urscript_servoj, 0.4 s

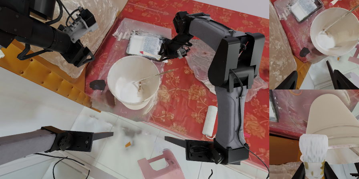R joints 15 147 123 -62 -27 97, 466 -105 419, -7 46 -88, -99 -15 0, 32. L joints -15 82 81 -63 8 28, 319 205 646, 38 -23 -90, -68 -72 -11, 67. Camera 67 -1 994, 32 6 -94, 7 -100 -4
servoj([0.2604, 2.5653, 2.1483, -1.0840, -0.4738, 1.6860]) # right
rq_move(166) # right
servoj([-0.2664, 1.4295, 1.4190, -1.1024, 0.1321, 0.4867]) # left
rq_move(69) # left

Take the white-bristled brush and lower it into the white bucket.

servoj([0.3559, 2.4529, 2.0898, -1.0055, -0.6376, 1.6633]) # right
rq_move(255) # right
servoj([-0.3723, 1.5244, 1.3696, -0.9356, 0.1945, 0.6463]) # left
rq_move(83) # left
